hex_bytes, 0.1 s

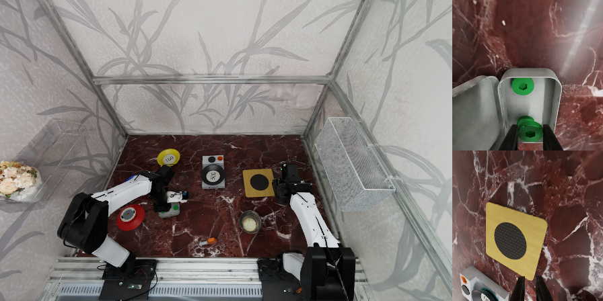R 226 784 402, 1 88 48, 21 47 -86, 13. L -286 860 353, -1 100 -2, 23 -2 -97, 23. Camera 905, -1 78 63, 100 1 0

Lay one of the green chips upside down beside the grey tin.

800800800800800800DA78067FC7FC800800800CD7
